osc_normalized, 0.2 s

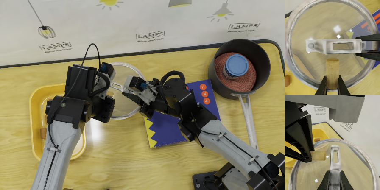R 296 30 165, 49 79 -37, 85 -53 0, 18. L 271 97 162, 22 -30 -93, -51 -84 15, 17. Camera 59 24 1056, 24 -4 -97, -16 -99 0

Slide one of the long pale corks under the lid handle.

[-0.004, 0.003, -0.002, 0.000, 0.000, 0.000, 1.00, 0.002, 0.002, 0.001, 0.000, 0.000, 0.000, 1.00]
